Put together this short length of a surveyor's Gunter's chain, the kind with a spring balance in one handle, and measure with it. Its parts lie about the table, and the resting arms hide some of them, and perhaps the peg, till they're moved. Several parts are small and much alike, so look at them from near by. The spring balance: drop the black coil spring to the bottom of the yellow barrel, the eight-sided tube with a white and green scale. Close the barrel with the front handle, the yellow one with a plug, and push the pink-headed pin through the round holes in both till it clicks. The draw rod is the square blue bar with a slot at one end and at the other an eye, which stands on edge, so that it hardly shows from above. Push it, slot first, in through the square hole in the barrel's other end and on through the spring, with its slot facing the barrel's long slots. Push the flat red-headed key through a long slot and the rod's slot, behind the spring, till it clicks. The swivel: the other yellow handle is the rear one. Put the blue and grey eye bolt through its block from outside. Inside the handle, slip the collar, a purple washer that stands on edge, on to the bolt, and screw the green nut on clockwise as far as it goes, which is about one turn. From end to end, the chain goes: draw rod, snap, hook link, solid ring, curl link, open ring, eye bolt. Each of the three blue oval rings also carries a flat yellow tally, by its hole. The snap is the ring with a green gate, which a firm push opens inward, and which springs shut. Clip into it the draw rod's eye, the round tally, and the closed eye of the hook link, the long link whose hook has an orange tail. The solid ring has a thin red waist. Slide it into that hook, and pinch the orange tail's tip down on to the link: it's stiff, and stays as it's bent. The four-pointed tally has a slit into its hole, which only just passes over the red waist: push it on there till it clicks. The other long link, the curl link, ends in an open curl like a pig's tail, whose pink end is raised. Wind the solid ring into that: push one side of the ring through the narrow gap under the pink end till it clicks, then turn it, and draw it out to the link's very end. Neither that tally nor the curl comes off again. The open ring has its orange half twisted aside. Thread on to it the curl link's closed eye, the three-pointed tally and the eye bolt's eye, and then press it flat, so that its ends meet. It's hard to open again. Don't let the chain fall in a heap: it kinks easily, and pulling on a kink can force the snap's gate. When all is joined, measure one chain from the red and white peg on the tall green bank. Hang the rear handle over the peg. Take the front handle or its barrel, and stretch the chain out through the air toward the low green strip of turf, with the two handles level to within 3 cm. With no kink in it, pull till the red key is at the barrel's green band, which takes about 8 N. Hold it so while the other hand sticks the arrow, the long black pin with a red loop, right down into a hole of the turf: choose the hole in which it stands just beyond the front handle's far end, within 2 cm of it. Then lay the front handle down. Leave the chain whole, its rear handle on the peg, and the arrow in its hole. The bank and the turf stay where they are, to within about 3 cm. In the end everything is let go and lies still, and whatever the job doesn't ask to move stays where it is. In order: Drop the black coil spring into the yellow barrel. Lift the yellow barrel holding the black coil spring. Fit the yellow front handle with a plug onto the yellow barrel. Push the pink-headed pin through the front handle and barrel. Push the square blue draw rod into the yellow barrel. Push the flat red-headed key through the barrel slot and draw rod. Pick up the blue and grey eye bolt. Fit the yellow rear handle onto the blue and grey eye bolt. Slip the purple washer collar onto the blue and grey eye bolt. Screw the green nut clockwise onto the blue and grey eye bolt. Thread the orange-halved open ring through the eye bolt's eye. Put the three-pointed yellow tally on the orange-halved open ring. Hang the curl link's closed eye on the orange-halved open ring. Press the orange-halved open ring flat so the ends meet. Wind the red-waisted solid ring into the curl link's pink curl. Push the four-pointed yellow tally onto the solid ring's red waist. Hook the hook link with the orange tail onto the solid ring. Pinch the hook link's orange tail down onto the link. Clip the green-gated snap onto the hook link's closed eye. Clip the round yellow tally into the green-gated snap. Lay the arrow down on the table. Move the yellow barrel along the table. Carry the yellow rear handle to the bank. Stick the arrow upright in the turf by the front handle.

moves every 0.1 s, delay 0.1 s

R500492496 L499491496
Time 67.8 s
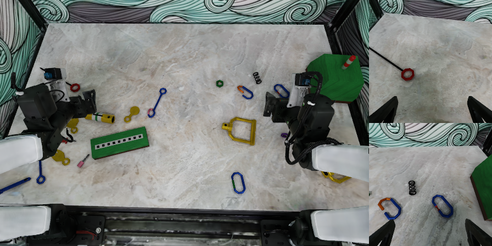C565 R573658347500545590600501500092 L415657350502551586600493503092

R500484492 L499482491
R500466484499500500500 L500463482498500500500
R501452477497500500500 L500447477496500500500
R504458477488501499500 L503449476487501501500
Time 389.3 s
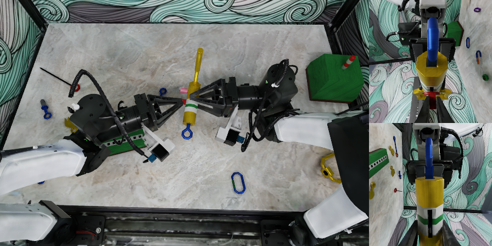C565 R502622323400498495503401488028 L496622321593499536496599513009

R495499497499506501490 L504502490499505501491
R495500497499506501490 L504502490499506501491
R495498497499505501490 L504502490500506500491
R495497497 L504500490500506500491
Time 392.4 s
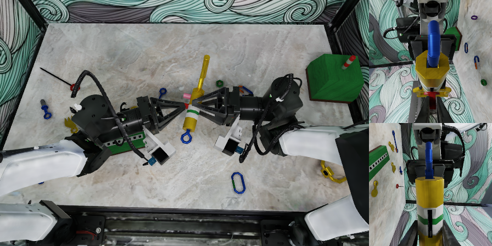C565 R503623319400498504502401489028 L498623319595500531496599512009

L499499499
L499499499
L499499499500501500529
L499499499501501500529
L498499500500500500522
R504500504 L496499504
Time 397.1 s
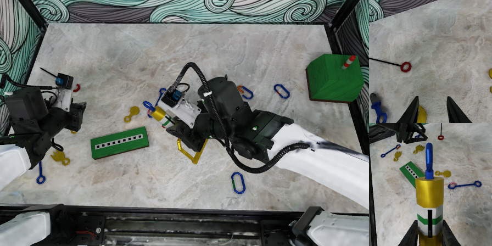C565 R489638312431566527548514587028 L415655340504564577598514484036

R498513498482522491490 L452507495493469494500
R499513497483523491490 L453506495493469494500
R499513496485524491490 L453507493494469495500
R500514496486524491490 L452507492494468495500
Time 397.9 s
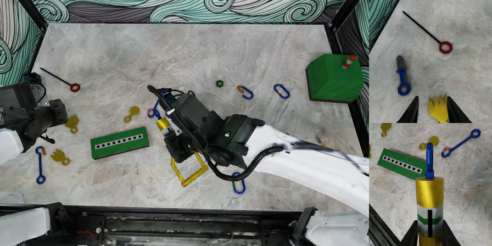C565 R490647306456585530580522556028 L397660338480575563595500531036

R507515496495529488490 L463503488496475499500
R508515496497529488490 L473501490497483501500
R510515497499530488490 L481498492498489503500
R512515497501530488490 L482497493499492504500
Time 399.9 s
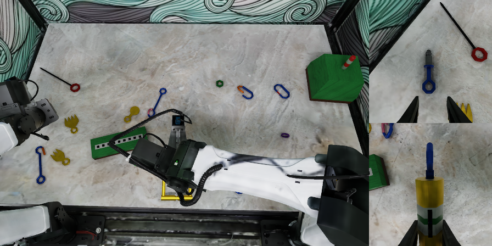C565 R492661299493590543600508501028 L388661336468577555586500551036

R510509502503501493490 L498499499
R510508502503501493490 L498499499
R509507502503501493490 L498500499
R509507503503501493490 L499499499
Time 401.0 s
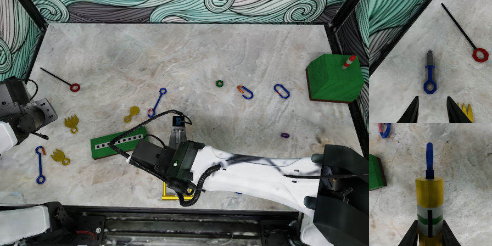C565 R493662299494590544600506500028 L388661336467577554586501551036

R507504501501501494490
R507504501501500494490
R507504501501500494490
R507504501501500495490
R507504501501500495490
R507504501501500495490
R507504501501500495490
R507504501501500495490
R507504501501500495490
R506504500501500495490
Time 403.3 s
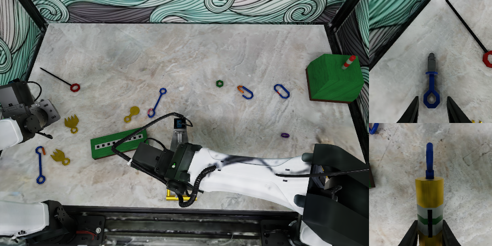C565 R495665300499589545600501500028 L385668339466576555585501552036

R498503500 L501519497
R499505500 L502516496
R499507500 L502514495
R499506500 L503513494
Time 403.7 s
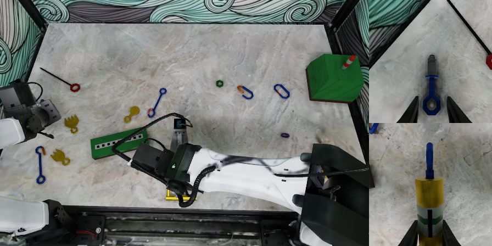C565 R495666299499589545600501500028 L384669340465576555585500553036

R498504501 L503514494497500498500
R497502501 L504514493497500498500
R497501501 L504514493497500498500
R498501501 L504514493497500498500
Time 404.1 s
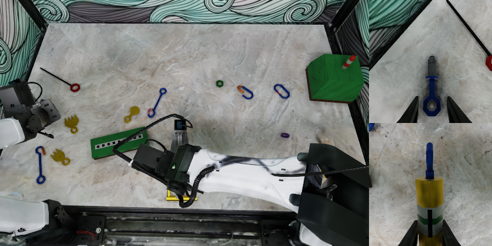C565 R495666299499589545600501500028 L384669340465576556585500553036

R498501501 L504514493497500498500
R498501501 L504514493497500498500
R498501501 L503512494497500499500
R498501500 L502508496
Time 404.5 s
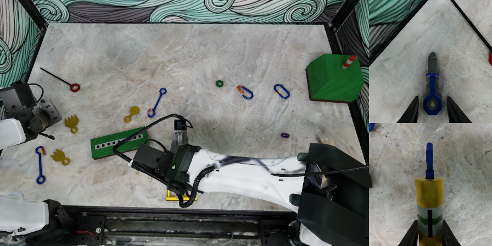C565 R495666300499589545600501500028 L385672338466577553585501552036

L501503499
hold
hold
hold
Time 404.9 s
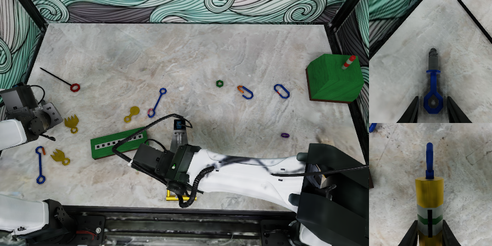C565 R495666300499589545600502500028 L385672338466577553585501553036

R500501500500500500514 L501501500500500500463
R500501500500500500511 L501501500500500500463
R500501500499500500510 L501501500500500500476
R501502498 L501501500500501500476
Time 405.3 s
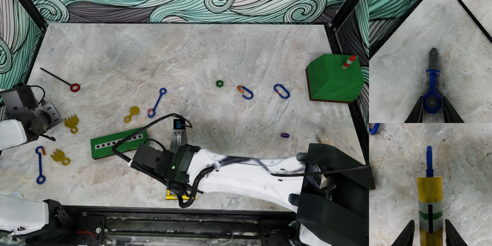C565 R494666300498589546600502500039 L385673338466577554585501553025

R502502497 L501501500500501500476
R502502497
R503494493 L501491500
R503485488 L501481500
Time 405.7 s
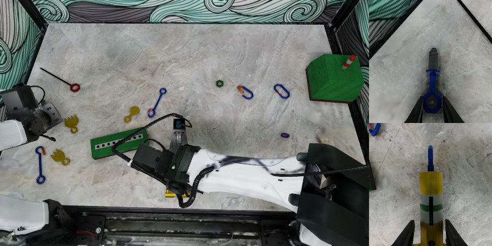C565 R494666300498589546600502500039 L385673338466577554585501553025

R511474485497500497500 L510475503500506499490
R519462485497500497500 L517469509501511498490
R523456488497500497500 L521468514502514498490
R533461493496500496500 L526475515503516497490
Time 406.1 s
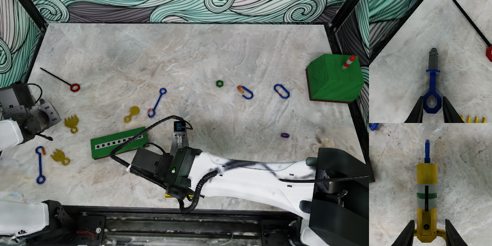C565 R497660297500589545600499501039 L387668338469578554587501549025

R541471496495500493500 L530482514502518497490
R550478499493499491500 L532486513503520497490
R543487498493499491500 L524486512503516498490
R545490495492498491500 L525483514505516498490
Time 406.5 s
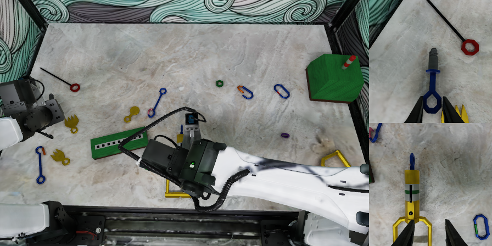C565 R507651298504589545600496500039 L394667340480579557593498536025

R545491492491497491500 L527482515505517498490
R552489492489496490500 L531481516506520498490
R541490492490497493500 L524481514506516498490
R541491491490496493500 L525480514507516498490
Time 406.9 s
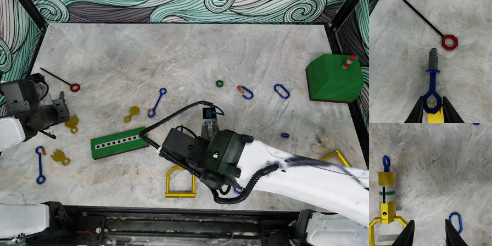C565 R519647298510590542599489501039 L400666341489580560597496522025

R543493488489496493500 L527479515507517498490
R550492488488496493500 L532479516508520498490
R539492489489497495500 L525479514507516498490
R539493487489495495500 L526478514508516498490
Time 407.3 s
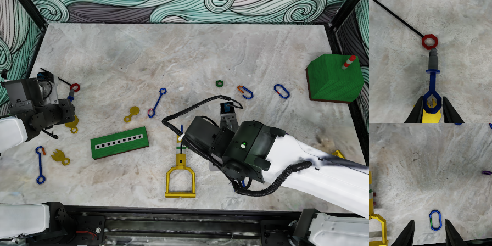C565 R531644298514592537599484503039 L407666342500579562599494508025

R541495486487495494500 L528477515508517498490
R549494486486495494500 L533476516509520497490
R538495487488496496500 L526476515509516498490
R537497485488494497500 L526477514509517498490
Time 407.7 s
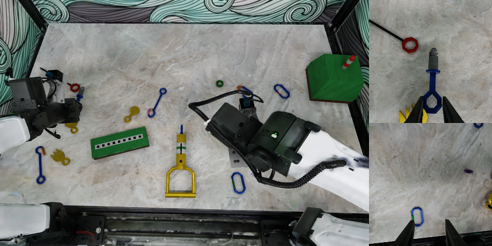C565 R543641299518593533598480504039 L413665344509577563600492496025

R538498485487493497500 L529477514509518497490
R546498485486494497500 L533476515510520497490
R534498485488494498500 L527477514509516497490
R532500484488492499500 L528477514509517497490
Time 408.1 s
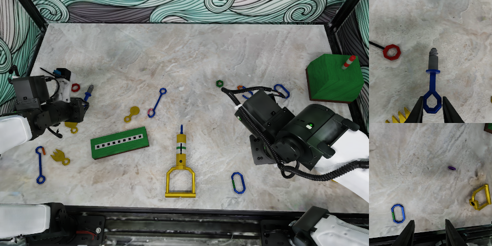C565 R555639298521594527597477506039 L419663345519575563598490483025

R533501484487491500500 L530478513510518497490
R542501486486493501500 L535478513510520497490
R529500486488493502500 L528481511509517497490
R526503486488490503500 L528481511509517496490
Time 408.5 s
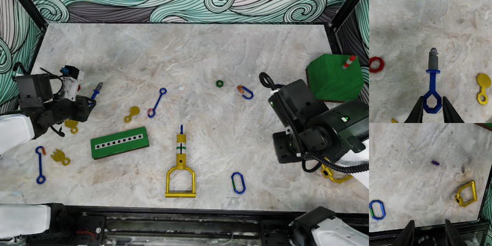C565 R568639297523595520596475510039 L426662345529572563594489468025

R527505487488489504500 L529480511509518496490
R536505488488491504500 L535479512510520496490
R523504489490491505500 L529479511509517496490
R519507491491488506500 L530479509510517496490
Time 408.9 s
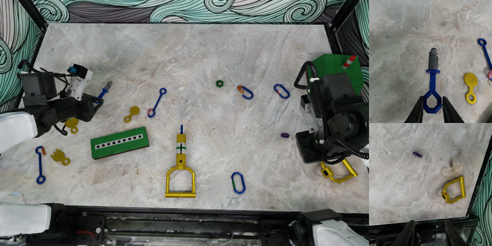C565 R581639296523596512596475515039 L432660346539569561589488456025

R522509494491488508500 L530479508510518496490
R531512496490489508500 L535479508511520495490
R519510498493490508500 L529480508509517496490
R515512502495487509500 L529479507510517495490
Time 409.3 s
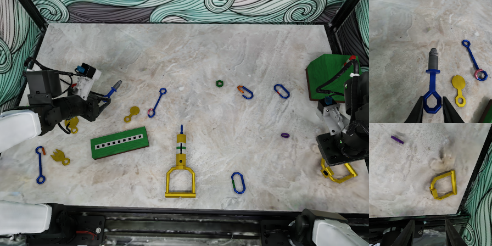C565 R592642294521598504595478520039 L439659347548566558582489444025

R518514504496488510500 L531478507510518495490
R527518504495489511500 L536478506511520495490
R517514504497491510500 L529479505509517495490
R514515508500489510500 L529478504510517495490
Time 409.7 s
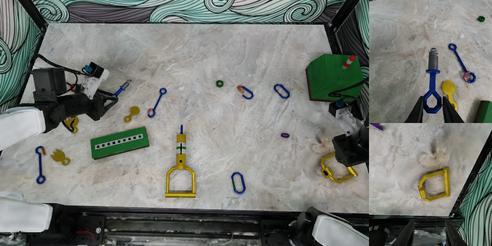C565 R602647294517599498595484526039 L445657347557562554574490434025

R516517510501489511500 L530478504510518494490
R523523511500490513500 L535478503511520494490
R515518509501492511500 L529480503510517494490
R513517513504491510500 L529479501510517494490
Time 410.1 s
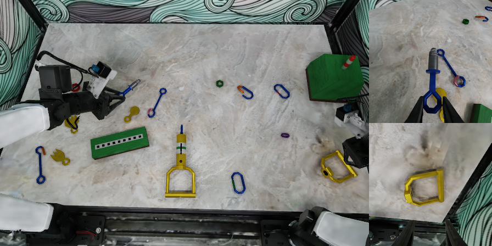C565 R610654294510599493595492531039 L451656347564559550566491425025

R515517516507491510500 L530478501511518494490
R520524516506491512500 L535476501511520493490
R514518513506493510500 L541475499513524492490
R505505514507494508500 L544473497514526491490
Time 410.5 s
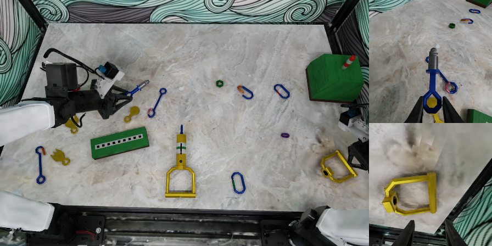C565 R617663295504600493593499536039 L458654346572554544555493417025

R497495513508495506500 L535476497512521492490
R494494511507497506500 L533476495512521492490
R492495508506498506500 L530477495512520492490
R492495507505499506500 L531477495512520491490
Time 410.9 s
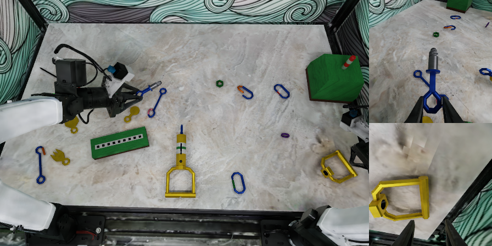C565 R618662297505600496592497540039 L467652345582546534538499408025

R492495506505499506500 L526479496509516492490
R492495506505500506500 L523479495508515492490
R492495506505500506500 L521479496508514493490
R491495506505500506500 L520480496508513493490
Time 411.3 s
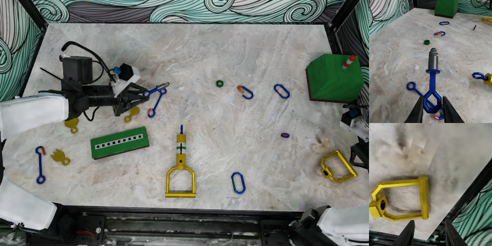C565 R619662297505600496592497540039 L471650345586542528530502405025

R491495506505500506500 L519482495507513493490
R491495506504500506500 L518483495507512493490
R492495505504500506500 L518483495507512494490
R492495505504500506500 L519482495507512494490
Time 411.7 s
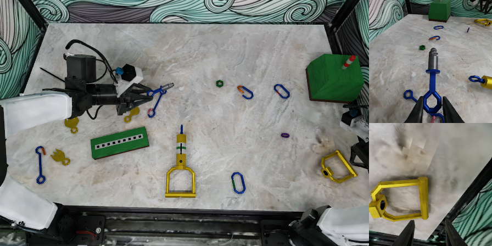C565 R619662297505600496592497540039 L474649344589539524524505403025

R492495505504500506500 L516482496506511494490
R492495505504500506500 L513484497504509494490
R492495505504500506500 L509486497503507495490
R492495505504500506500 L509486496503506495490
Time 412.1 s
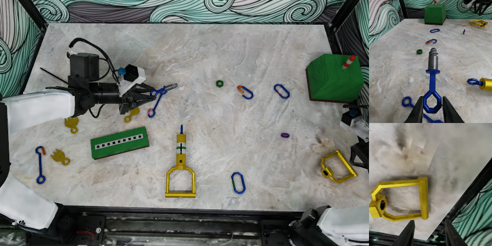C565 R619662297505600496592497540039 L476648344590538521521506402025

R492495505504500506500 L508486497503506496490
R492495505504500506500 L508486497503506496490
R492496504504500506500 L508487496502506496490
R493497502503500505500 L508487496502506496490
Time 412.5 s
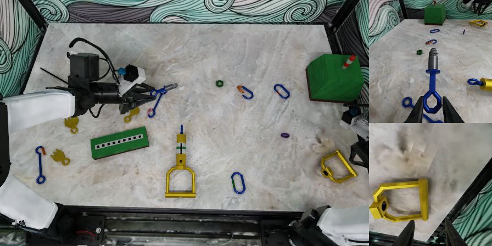C565 R618662299503600499592498540039 L476648344590537522520507402025

R494498500502500504500 L508487496502506496490
R496498499 L508487496502506496490
R497498499 L508487496502506496490
R498498499 L508487496502506496490
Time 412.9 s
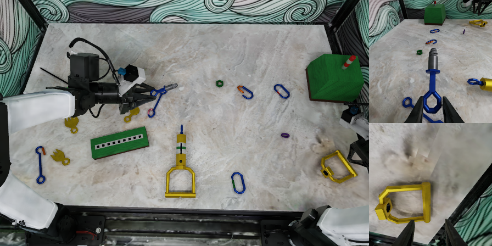C565 R617662299501600500592499540039 L476648344591537521520508402025

R498498499 L507489496501505496490
R499498499 L505493496500504497490
L503497497
L501498499
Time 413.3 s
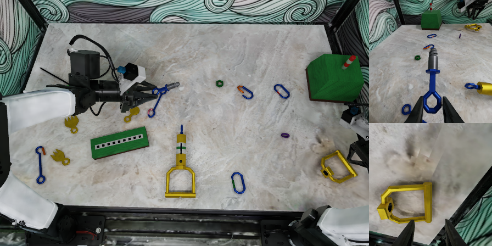C565 R616662299499600500592501540039 L478645343592534518516508402025

hold
hold
hold
hold
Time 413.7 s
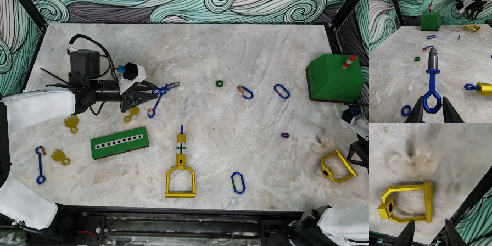C565 R616662299499600500592501540039 L478645343593533517515508402025

R500509499499500499489
R499517499499501499489
R499524498499501500494
R498523496
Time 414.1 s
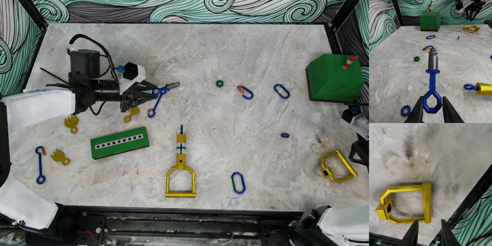C565 R617663299500600501592500540028 L478645343593533517515508401025

R499523497
R499523498
R499524497
R498524496497501501500
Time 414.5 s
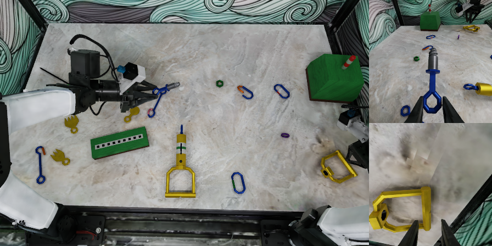C565 R617667299500600501592499540028 L478645343593533517515508401025

R498522497
R498522497
R497522496
R497520496497501501500
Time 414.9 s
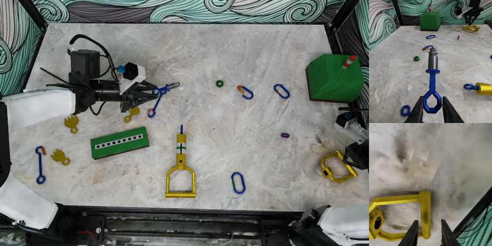C565 R617670299500600501592499540028 L478645343593533517515508401025

R497516496497501501500
R497514496
R496513495497501501500
R496513494497501501500
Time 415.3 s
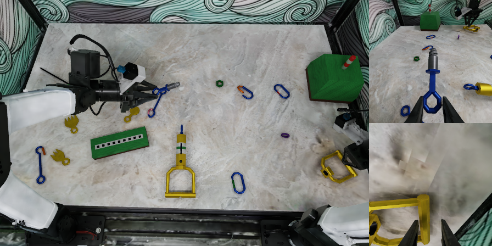C565 R617671299501600502592498540028 L478645343593533517515508401025

R496513494497501501500
R496513494497501501500
R496512494497501501500
R495512494497501502500
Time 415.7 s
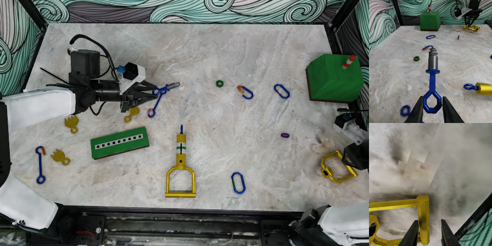C565 R617671299501600502592498540028 L478645343593533517515508401025

R495512494496501502500
R495512494496501502500
R495512494496501502500
R495511494497501502500
R495511494497501502500
R495511494497501502500
R495511494496501502500
R495511494496501502500
R496511494497501501500
R496510494497501501500
R496510495497501501500
R496510495497501501500
R497510494497501501500
R497510494497501501500
R497510494497501501500
R496510495497501501500
R496510495497501501500
R496509495497501501500
R497509495497501501500
R497509495497501501500
R497510494497501501500
R497510494497501501500
R496510494497501501500
R496509495
R496509495
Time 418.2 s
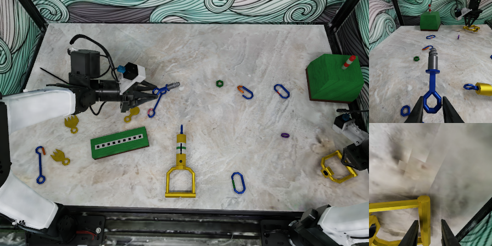C565 R617672299500600501592499540028 L478645343593533517515508401025

R497509495
R498509495
R497508495
R497508495
R497509495
R497508495
R497508495
R497508496
R497508496
R498508496
R498508495
R498508495
R497508496
R497508496
R497508496
R498508495
R498508495
R498507496
R499506497
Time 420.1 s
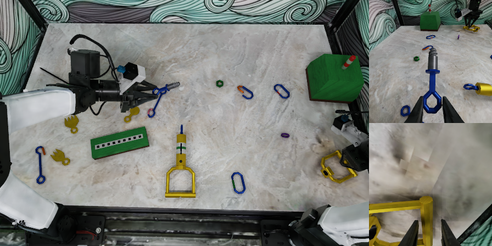C565 R617672299500600501592500540028 L478645343593533517515508401025

R499506497
R499506497
R499506497
R499506496
R499505496
R499505497
R498505497
R499505497
R499505496
R499505497498501500472
R499505497498501500472
R499505497498501500487
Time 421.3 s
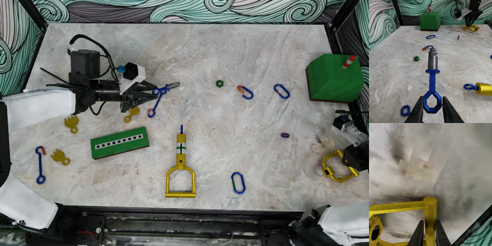C565 R617673299500600501592500539014 L478645343593533517515508401025

R499505497498501500487
R499505497498501500487
R499495497
R499485497
